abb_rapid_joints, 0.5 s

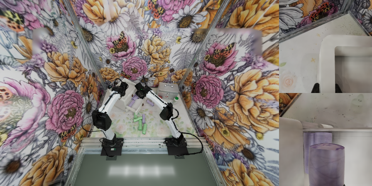R joints 41 135 139 -63 10 74, 447 53 189, 50 21 -84, -45 -77 -46, 24. L joints -17 98 97 -69 -44 -71, 388 308 261, 44 59 -68, 85 -51 11, 17. Camera -128 55 901, 65 -1 -76, -1 -100 1
T_ROB_R: MoveAbsJ [41.4,135.1,139.3,-62.7,9.9,73.6], vmax, fine, tool0;
T_ROB_R: g_MoveTo 23.7;
T_ROB_L: MoveAbsJ [-17.0,97.9,96.8,-69.2,-44.2,-70.8], vmax, fine, tool0;
T_ROB_L: g_MoveTo 17.1;

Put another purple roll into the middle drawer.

T_ROB_R: MoveAbsJ [41.6,140.6,141.5,-62.8,10.6,73.4], vmax, fine, tool0;
T_ROB_R: g_MoveTo 9.4;
T_ROB_L: g_MoveTo 3.1;
